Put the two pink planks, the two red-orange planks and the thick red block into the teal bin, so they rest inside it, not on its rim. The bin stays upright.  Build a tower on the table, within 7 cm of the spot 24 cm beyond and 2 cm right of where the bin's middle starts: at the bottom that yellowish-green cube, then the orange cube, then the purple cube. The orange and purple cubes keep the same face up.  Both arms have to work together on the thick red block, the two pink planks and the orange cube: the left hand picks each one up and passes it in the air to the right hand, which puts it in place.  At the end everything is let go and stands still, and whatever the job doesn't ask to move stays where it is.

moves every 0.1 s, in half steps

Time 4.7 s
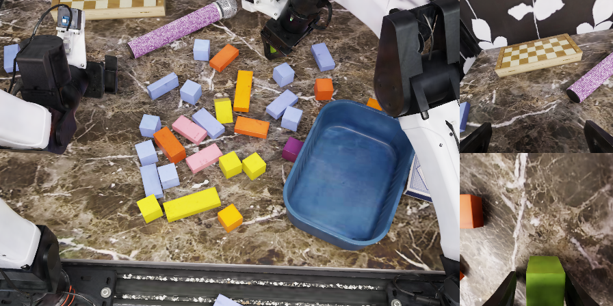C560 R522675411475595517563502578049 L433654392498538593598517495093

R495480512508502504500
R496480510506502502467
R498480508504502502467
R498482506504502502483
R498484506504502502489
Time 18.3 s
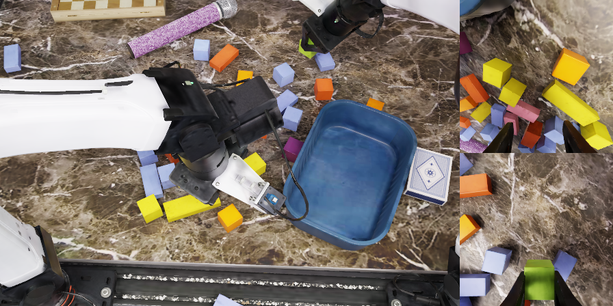C560 R539660400471589535576499565028 L495658328506597523439521424050

R618464457514596509490 L534512418484562555500
R603470465517586511490 L523516435488550545500
R569478487516564509490 L498520458494532534500
R546490496514546509490 L485520475495520526500
R523488511514528507490 L473514487497510520500
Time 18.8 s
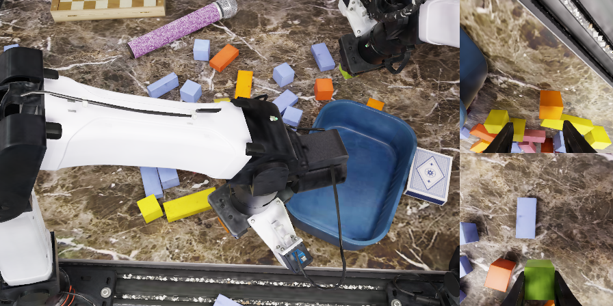C560 R555663391487589543596501528028 L504662317495598517418506442050

R511486512514516505490 L470508495499506516500
R507476514514510503490 L470504497499504516500
R505474514514508503490 L470504497499504516500
R505474512512506503490 L470504497499502516500
R504476510512506503490 L470504497499502516500
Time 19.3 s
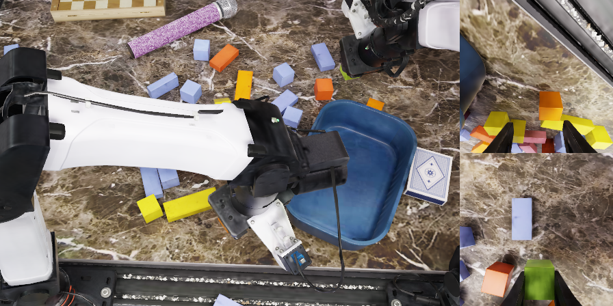C560 R555664391487589544597501525028 L504662317494598517418505444050

R504476508512506501490 L470504497499502514500
R504476508512506501490 L470504497499502514500
R504474508510504502490 L474504497499502514500
R502476510508502502490 L478504497501500512500
R500484508506502502490 L484504499500500508500
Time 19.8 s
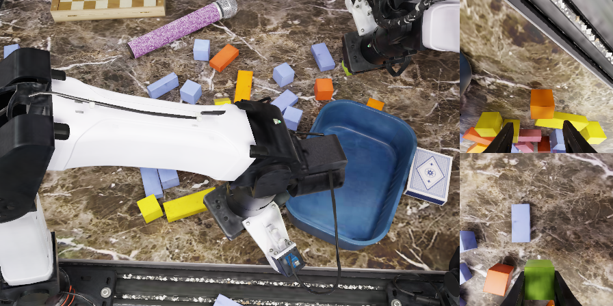C560 R555661392488587548597501523028 L501663316489598517417500444050

R500496504 L492500500
hold
hold
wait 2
R500504502 L504504502502500496500
R498508506502500500490 L508508502
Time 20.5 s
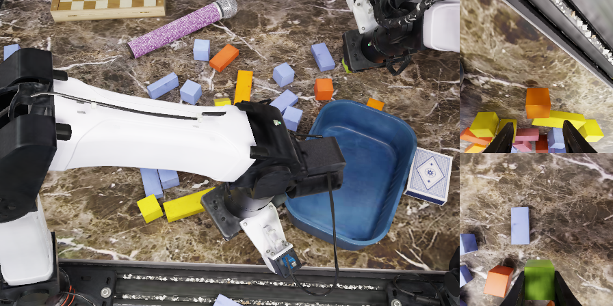C560 R556660393488586550597501522028 L499663316487598517417498444050

R500524506 L510520502504500494500
R500540506 L512530499504498492500
R502552502 L510538500502498494500
R502558500496500500490 L512538499
R502556500494500498490 L514530503502498494500
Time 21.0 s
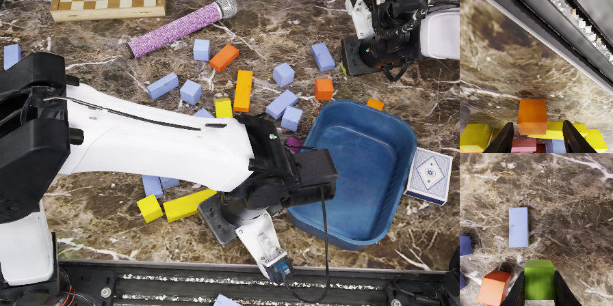C560 R556664393487585552597501522028 L498669316486598517417498445050

R504550498492500498490 L512522501
R502538498492500498490 L512512501
R502532496494500498490 L514508501
R502530496494500498490 L512506503
R502530496494500498490 L512504501
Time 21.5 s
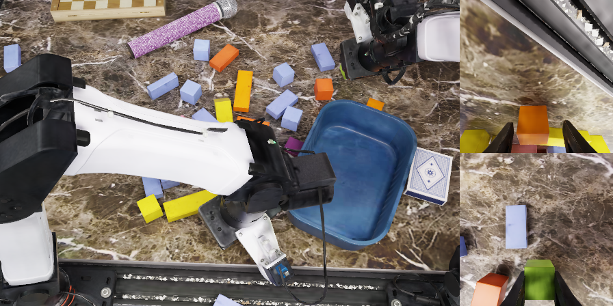C560 R556666393487585552598501522028 L498670316487598518416499445050

R502530494492500498490 L510504502
R502530494492500498490 L510504502
R502526494494500498490 L508504502
R502516496 L506504502
R502506498 L504502500
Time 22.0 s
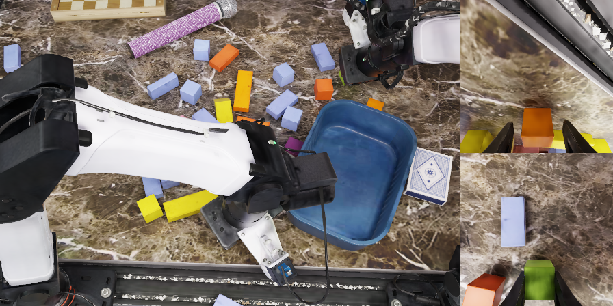C560 R556669392488586549598501522028 L500671316489598518417501444050

hold
hold
hold
hold
R500502500498500500524 L500500500500500502468
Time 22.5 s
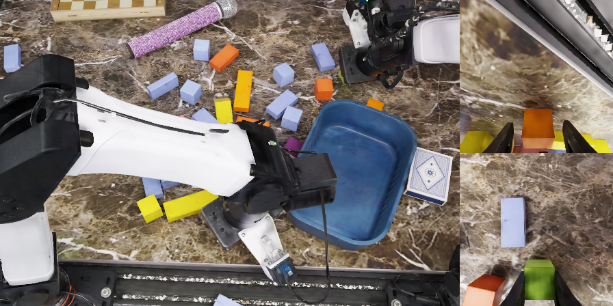C560 R556669393488586549598501522031 L500671316489598518417501444042

R500502500498500500524 L500500500500502502468
R500500500498500500517 L500500500500502502483
L500498502498500502490
L500498502498500502490
L500498500498500502490
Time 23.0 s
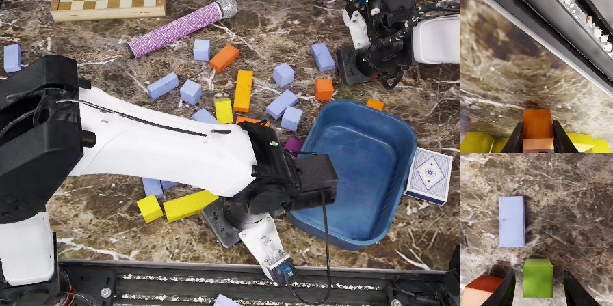C560 R556670392488587549598501522051 L500671316488598518417500444028

hold
hold
R498496502
R498496502
hold
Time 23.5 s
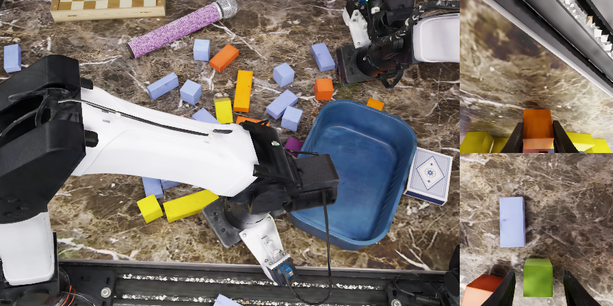C560 R556670393488587548598501522051 L500671316488598518417500444028

hold
hold
R500500498 L498494500
R500498496 L494490498500502502490
R500492494498500500500 L492472498
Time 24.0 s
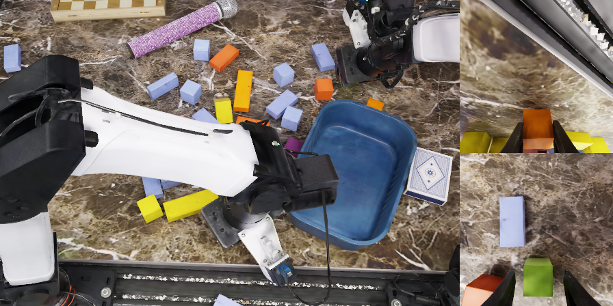C560 R556670392488587548598501522051 L499671316486597518417498444028

R502484490496500500500 L490452498500500504490
R498464490496500502500 L502430506504494496490
R494444494498500506500 L513414511505488488490
R484424497503506520500 L519418527513464471490
R472408497507512532500 L524430541518442459490
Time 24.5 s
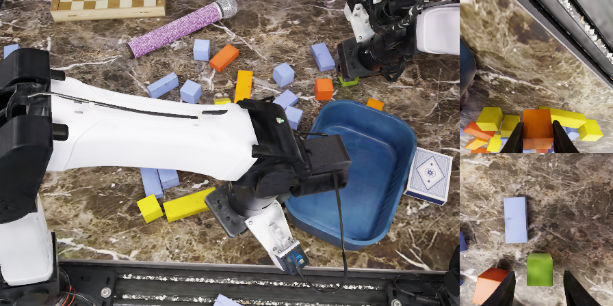C560 R555665392487588546598505520051 L502660317490598519421504439028

R460406492508522552500 L521450561522414449490
R447410488509530566500 L523462575525394441490
R443418481506538580500 L528470583523382433490
R441428475502544588500 L526472585521376427490
R443430475500548594500 L530470589518372421490
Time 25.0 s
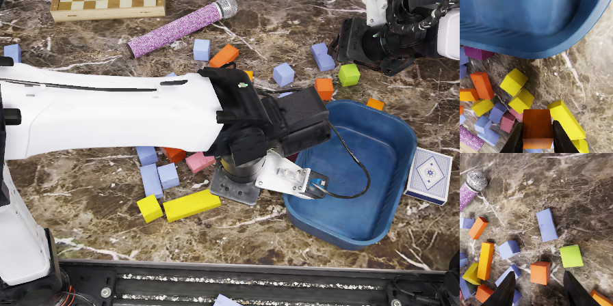C560 R548652388466578552591542498051 L503655330504596529477529407029

R443424481502550598500 L532466591518372415490
R443418485505552600500 L536464592516372411490
R445412486507554602500 L534462593516372407490
R441414483507552602500 L534458595514374401490
R443414481507552602500 L534454597511376397490
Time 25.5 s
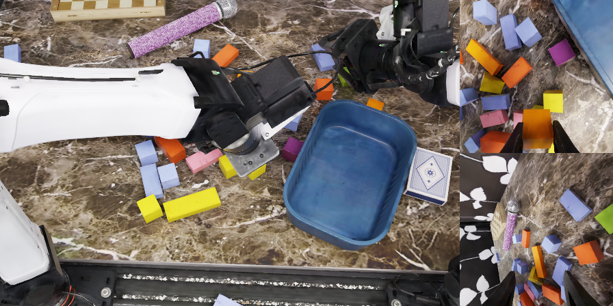C560 R539645382450557565550581468051 L506654344517588544559526424029

R445422480502546594500 L534450599511378393490
R449430482500542588500 L535444601509380389490
R456444492499532570500 L531444601509382385490
R460458496500524554500 L527446601507384384490
R470468505504516536500 L525450599507388380490
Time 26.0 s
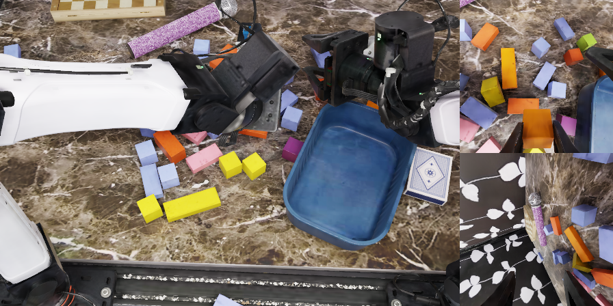C560 R529640379444539573505590457051 L510649360527574561596478483029

R476482509503510522500 L525456599504392378490
R488496509503506512500 L520460597502396376490
R492496506504504508500 L518458597502400374490
R494486506508502506500 L514458593504406374490
R494482504510502504500 L512458592504410374490
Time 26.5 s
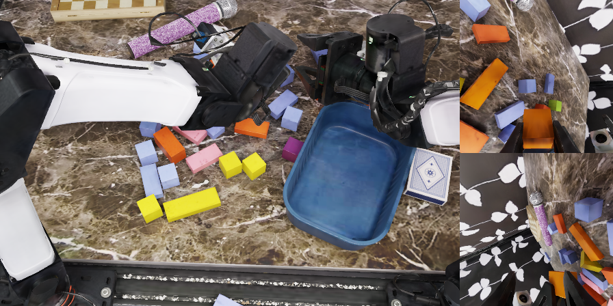C560 R527641380444538574498589454051 L514647376528557577557426535029

R494482502510500502500 L510466580505426392490
R494482502510500502500 L505470572506438408490
R494484502510500502500 L505464558509458434490
R494486502508500502500 L506458546512472451490
R498490500 L504456534513482467490
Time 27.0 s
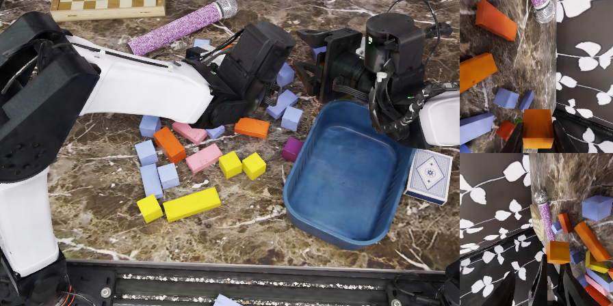C560 R526639380444534575497590457051 L514649384525550583514413548029

L503458526513488475490
L503464520511490481490
L503468518511492485490
R502504498 L503468518511492487490
R500504496 L501468518511492487490
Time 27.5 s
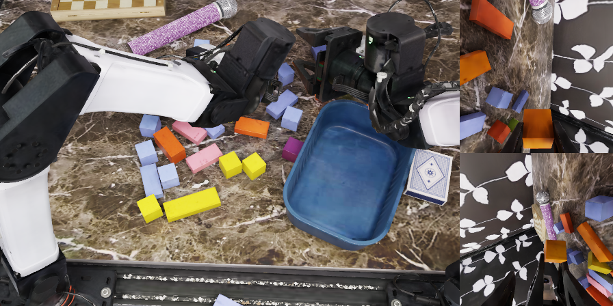C560 R526638380444533576497591458051 L514647386525548584508412547029

R500504496 L501472516510494490490
R500504496 L501480512508496492490
L500488506504498496490
L502492502
hold
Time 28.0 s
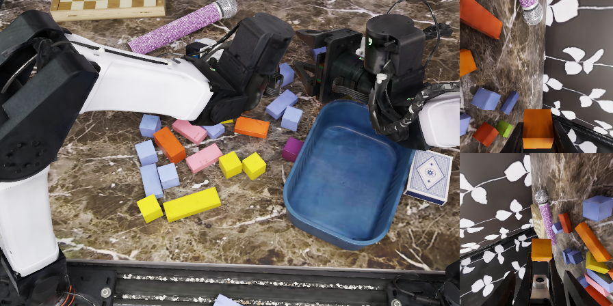C560 R526639380444534576497590457051 L514644388524543587504410544029

hold
hold
hold
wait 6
R498498506502500500500
R497498514504502502500
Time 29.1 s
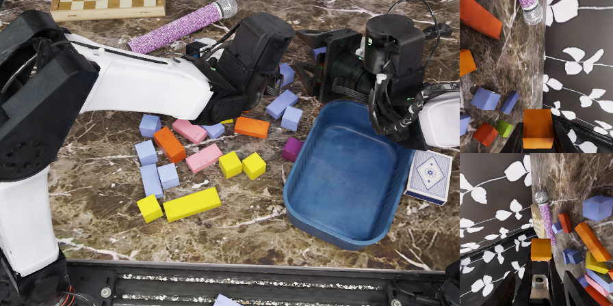C560 R526639380444534576497590458051 L514644388524543587504410544029

R487506529
R480516541500502502500
R472522547
R470510549
R474496541
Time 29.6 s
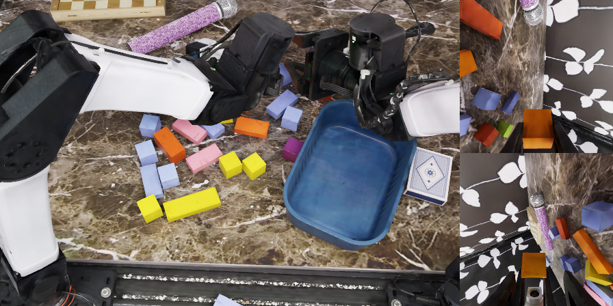C560 R523644385445536575499590456051 L514644388524544587504410544029

R479494533
R487492525
R491492518
R493492516
R493492516
R493494514
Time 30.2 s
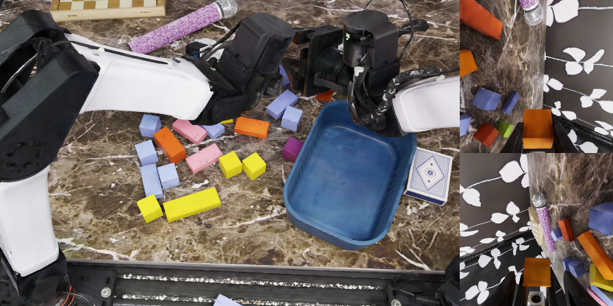C560 R522644387445535576498590457051 L514644388524544587504410544029

R493494516
R495496512
R496498506
hold
hold
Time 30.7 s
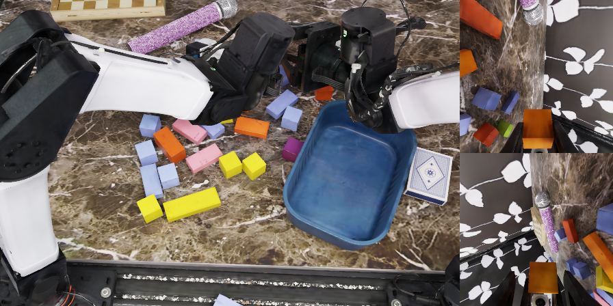C560 R521643389444533576496591458051 L514644387524544587504410544029

hold
hold
R500500500498498498465
R500500500498498498465
R500500500500500500482
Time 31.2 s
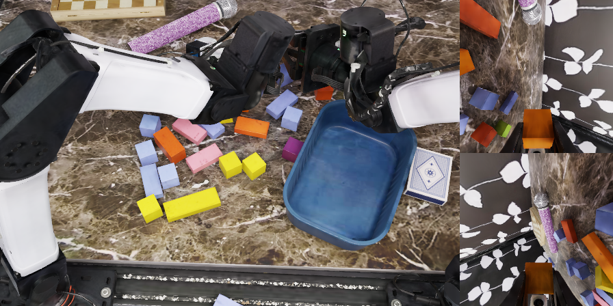C560 R521644389445534576496590457029 L514644388524543587503410544029

R500496500500498500489 L498504498
R500496500500498500489 L498504498
R500496500500498500489 L498504498
L498504498
L498504498
L498504498
L498504498
L498504498
L500504498
L500504498
L498504498
L498504498
L498504498
L500504498
L498504498
L498504498
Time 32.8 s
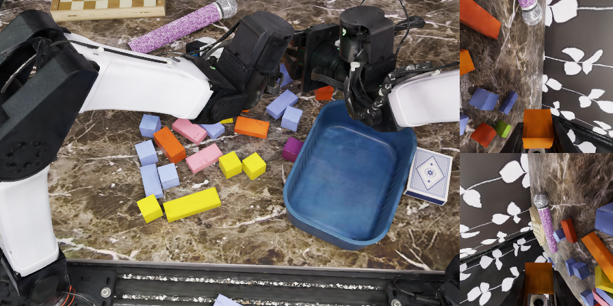C560 R521644389444535576497590457029 L514644388524543587503410544029

L498504498
L498504498
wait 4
L500502500500500500526
L500502500500500502526
L500500500500500500518
R504500502 L502492504
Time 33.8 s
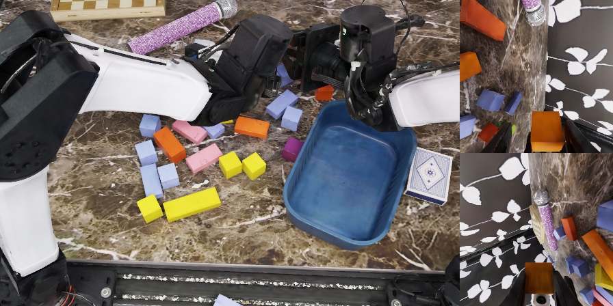C560 R520643388443534575497590457029 L514645387524545586506411545053

R506502502 L502490504
R506502500 L500490502502496496500
R509500488 L494486492
R515498479 L487482485502494498500
R522512461488498497490 L480484461496498504500
R528526451480494493490 L477492441490502508500
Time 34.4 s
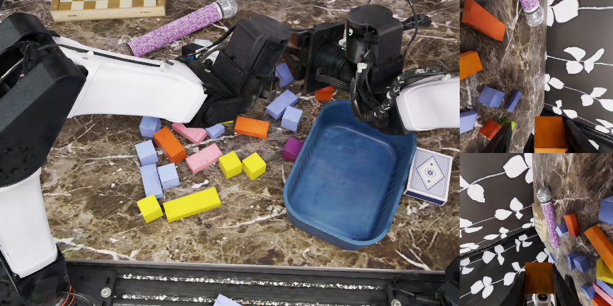C560 R521640385442533574497590457029 L513643384525545586506411545053

R536548450457488488490 L462518418471516523500
R544568454439484485490 L450544402454528536500
R559574467421484486490 L421562391434542549500
R563568475411482488490 L399574382421550558500
R571560477405482490490 L375578384413556566495
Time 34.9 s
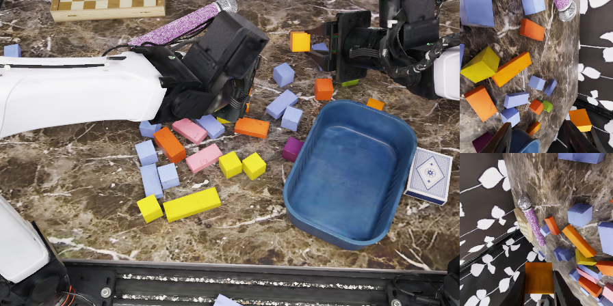C560 R533640386441554560503576435029 L501647368527572563534431564052

R573572469397480489490 L365574382409558568495
R574586457387478489490 L375558390411560566491
R574584445383478491490 L383544397415562560494
R572572447388478493490 L404544418428554549492
R570558447392478495490 L419554436440548541494
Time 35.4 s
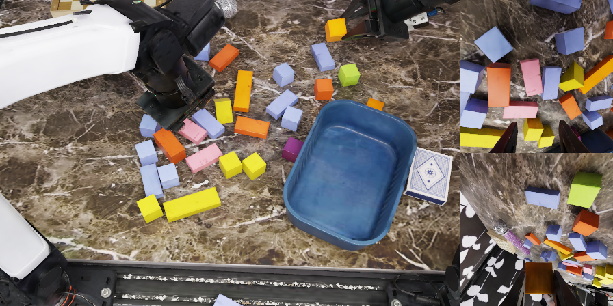C560 R549644395442578523513537408029 L480656355509598518571481568040

R562558455410480498490 L444552450455534530495
R554562460424482499490 L464540468471524519500
R536566450440486503490 L481526481482514511500
R520564453452490504490 L487518487488506507500
R505554444458494504490 L487516487488502507500
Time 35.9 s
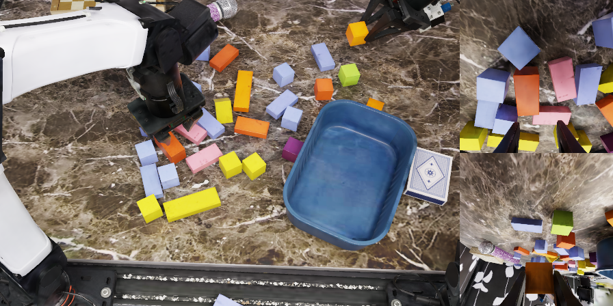C560 R560651399443582500521514403029 L475661351503600504581495559037

R500542450466498504490 L487516489490500506500
R496534456470498503490 L487516489490500508500
R496532460472500503490 L485516489490498508500
R496532460472500503490 L485516489490498508500
R496532462472500503490 L485514489490498508500
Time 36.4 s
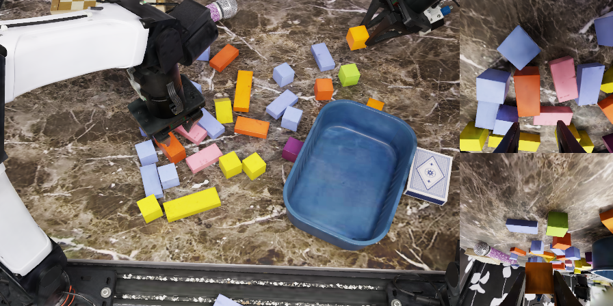C560 R560652398443582498522513403029 L475662351502600503581496558037

R494532462472500503490 L488512491492498506500
R494532462472502503490 L492506492494498504500
R494530466474502503490 L494502494
R497522472480502503490 L496500496
R497512478484502503490
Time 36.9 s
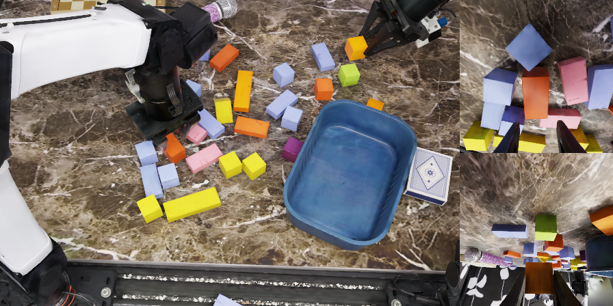C560 R559655394442581490522504403029 L474663349500600500581500559037

R499504488492502500490
R498500494
hold
hold
R502494506
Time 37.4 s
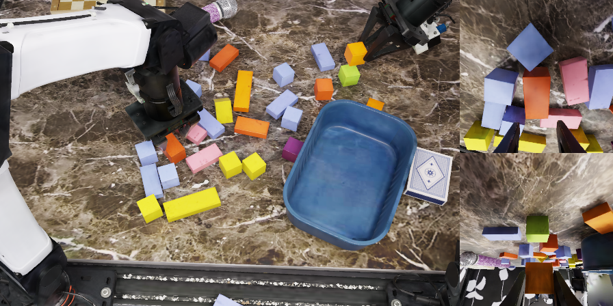C560 R559657393442581487522500402029 L474663349500600500581500559037

R502494506
R500494506
R500494506
R500494504
R502494506
R500494506
R500494504
R500494504
R502494504
R502494502
R500494502
R500498504 L502504504
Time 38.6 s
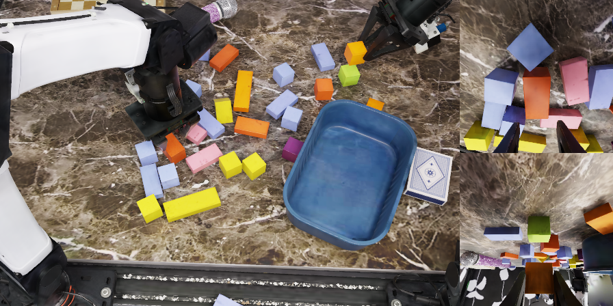C560 R559656393442581488521501402029 L474663349500600500581500559037

R500502508504498500490 L504510504502500498500
R502518506 L500516502
R502534506 L498520500500500500500
R502544500 L500514504
R502550494496498500490 L504506508
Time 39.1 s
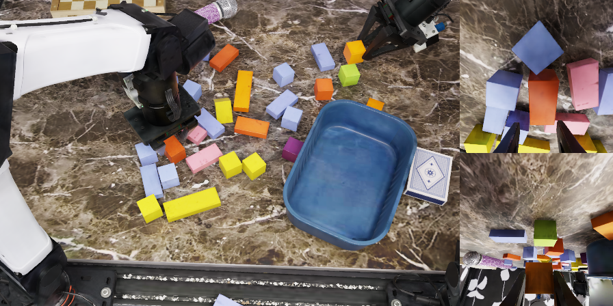C560 R559659395442581490521503402029 L473665348499600499580502559037

R502544492494498500490 L506504508
R502534492494498500490 L504504506
R500530492494496500490 L504504506
R499528488494496500490 L504504506
R499528488494498500490 L504502504
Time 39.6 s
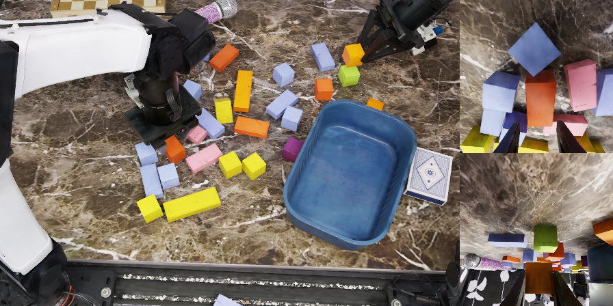C560 R559660395442581490522504402029 L473665349499600499580501559037

R501528488492498500490 L502502504
R502526490492498500490 L504502504
R500522490494498500490 L504504504
R500522490494498500490 L502510504
R500520492494498500490 L502514504
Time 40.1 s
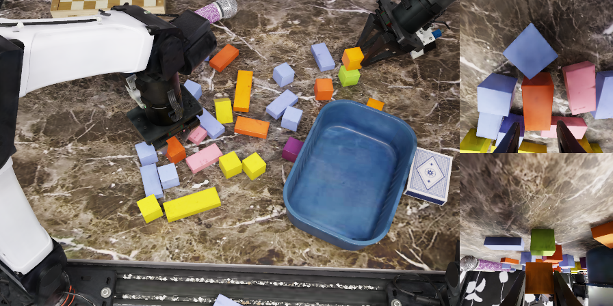C560 R559662394442581489522503403029 L473667350500600500580501559037

R502516496 L502520502
R500512498 L500522500
R500504498 L500518498
L500514498
L500506500
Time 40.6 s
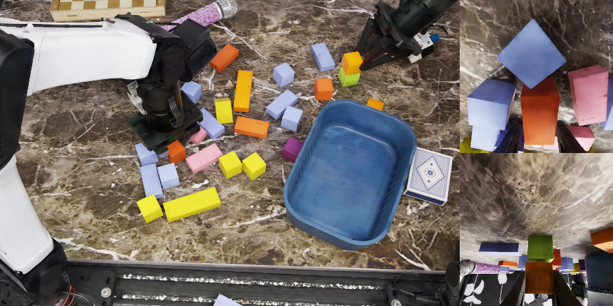C560 R559664393442581487523501403029 L473670349499600499580501559037

hold
hold
hold
hold
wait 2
R500498500500500500523 L500500500500500500479
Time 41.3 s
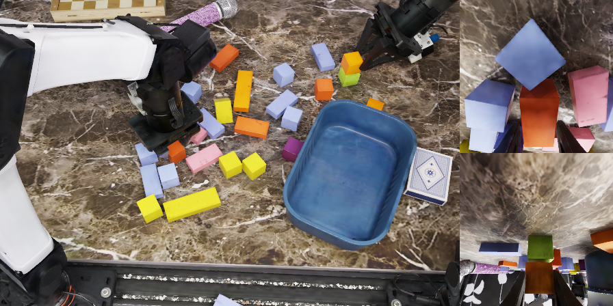C560 R559664393442581487523501403032 L473670349500600500580500559032

R500498500500500500523 L500500500500500500479
R500498500500500500517 L500500500500500500489
L500500498500500500489
L500500500500500500489
hold
R500494496498500500500 L498498496498500502490
R500490494 L496494494
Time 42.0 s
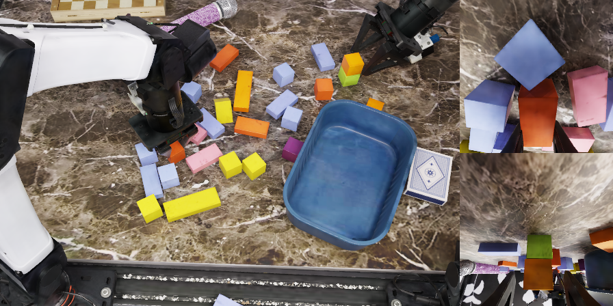C560 R559664393442580487523500403051 L473670349500600500580500559028

R500472494498500500500 L494478490496500502490
R500452498 L489462486494500504490
R492430510514500507500 L498438496498502500490
R485420519529500513500 L510414510508506494490
R468416497545498522500 L535402526527518477490
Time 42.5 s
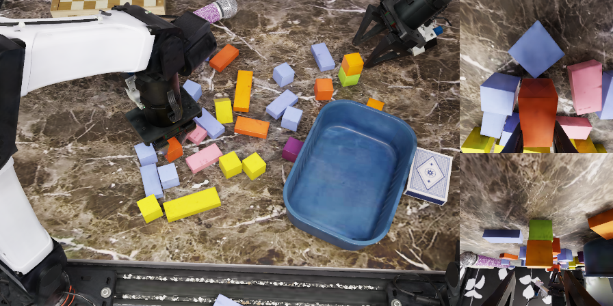C560 R558658393440579489523503403051 L473665349500600499581501558028

R455406482561498531500 L549402530540530464490
R444406456574496539509 L565414521556552451490
R438408455586494544509 L579426512565570443490
R434418453590492546515 L588434502573584441490
R432420457594490548511 L598428506581592434490
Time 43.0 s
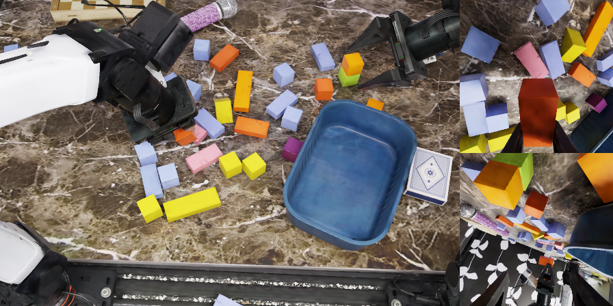C560 R550647374425565512519537409068 L480654348530592524590464525028

R430414461598490548517 L607416509589596430490
R430404461600490548511 L610406507595598428490
R432396457602490547509 L608394507599600425490
R434388453602490547500 L602386505603600423490
R435386443600492548500 L592380504607598423490
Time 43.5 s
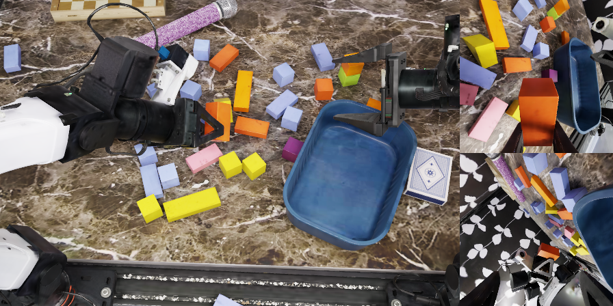C560 R539640359413536532507575435085 L493649346575560527566437458028

R435386429598492550500 L588376494611598421490
R434400417586492550500 L576394491605592429490
R432412409576492551500 L563406487599584433490
R432434419558492543500 L551422488582566446490
R433450435544494538500 L542438488566552457490
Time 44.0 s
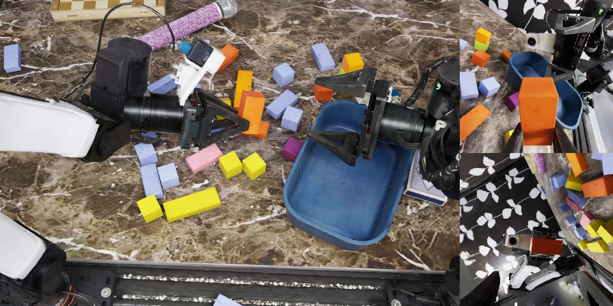C560 R528638347406512533496589455085 L504644346597525505517449416027

R446460456533494529500 L532442489551536468490
R465458480527498523500 L528446493539524476490
R488440503531504519500 L522444497531516481490
R498444504529506515500 L518448501527512483490
R500456500523504511500 L516454499521510485490
